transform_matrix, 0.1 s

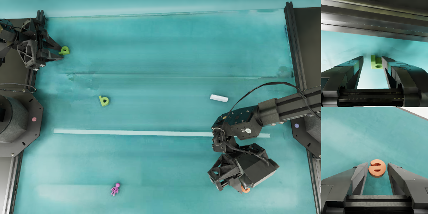R -179 -214 38, -69 -41 -59, -50 86 0, 22. L 236 358 15, 11 -48 -87, 98 21 1, 23. Camera -137 11 692, 27 1 -96, 0 -100 -1
right matrix: -0.514 -0.504 -0.694 -0.179 -0.297 0.864 -0.407 -0.214 0.805 -0.003 -0.593 0.038; gripper: 0.022
left matrix: -0.184 0.977 0.111 0.236 0.849 0.215 -0.483 0.358 -0.496 0.006 -0.868 0.015; gripper: 0.023

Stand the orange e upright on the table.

right matrix: -0.645 -0.463 -0.608 -0.162 -0.316 0.886 -0.340 -0.187 0.696 -0.027 -0.718 0.050; gripper: 0.016
left gripper: 0.022
